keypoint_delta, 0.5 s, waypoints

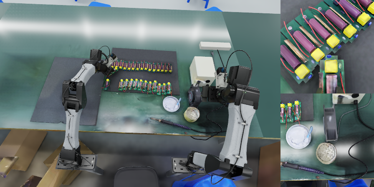R 350 665 374, 2 87 49, 100 0 -4, 92. L -177 937 716, 45 77 45, 69 1 -72, 17. Camera 981, 2 87 49, 100 -2 0

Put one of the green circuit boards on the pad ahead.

R500500500 L505515496493501501517502478
